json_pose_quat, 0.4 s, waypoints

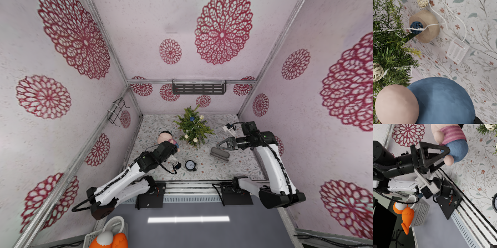R 150 -131 359, 2 94 -35, 43 -32 -84, 88. L 192 147 233, 64 -32 -70, -35 69 -63, 56. Camera -132 61 892, 64 -1 -77, -1 -100 1
{"right": {"position": [0.150, -0.131, 0.359], "rotation": [0.554, -0.802, -0.175, -0.135], "gripper": 0.088}, "left": {"position": [0.192, 0.147, 0.233], "rotation": [0.280, -0.285, 0.876, -0.271], "gripper": 0.056}}

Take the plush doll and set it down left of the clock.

{"right": {"gripper": 0.089}, "left": {"position": [0.159, 0.182, 0.131], "rotation": [0.121, -0.325, 0.936, -0.063], "gripper": 0.046}}
